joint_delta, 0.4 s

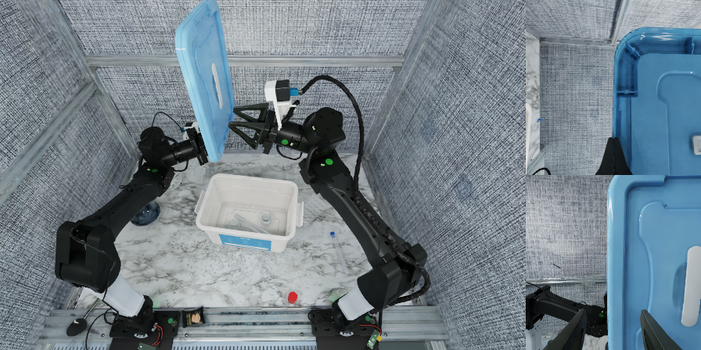R joints 26 89 96 20 -52 23, 302 0 554, 14 95 27, 99 -14 -1, 49. L joints -13 95 77 25 52 -99, 426 67 388, 41 -91 8, 1 9 100, 1. Camera -131 -53 877, 64 -1 -77, -1 -100 0

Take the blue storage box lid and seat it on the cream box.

R522522532478519483499 L499502497503499500499
